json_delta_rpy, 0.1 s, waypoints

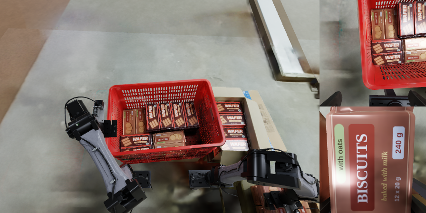R -121 -469 577, -34 1 -94, -3 100 2, 86. L 180 288 765, 36 0 -93, 2 -100 0, 91. Camera -104 46 1480, 48 0 -88, -1 -100 0

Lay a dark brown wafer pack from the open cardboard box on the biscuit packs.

{"right": {"position": {"x": -0.2, "y": -1.0, "z": 37.9}, "rotation": {"roll": -0.9, "pitch": -0.5, "yaw": 0.2}, "grip": 0.92}, "left": {"position": {"x": -0.2, "y": -1.1, "z": -0.9}, "rotation": {"roll": -0.4, "pitch": 0.0, "yaw": -0.2}, "grip": 1.00}}
